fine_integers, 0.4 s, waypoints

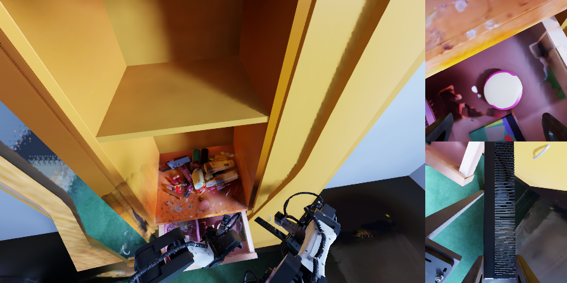R 137 -356 88, 11 9 -99, 58 -81 -1, 32. L 242 -85 -25, 66 -17 -73, -39 -91 -13, 93. Camera -51 -45 892, 70 -4 -71, -10 -99 -3
13652,-35555,8805,-29385,-9375,-2085,3221,24190,-8466,-2481,28276,-6469,11410,9306

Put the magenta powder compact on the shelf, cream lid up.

13669,-35566,8788,-29377,-9383,-2076,2174,25358,-9025,-4532,27810,-4765,13095,9400
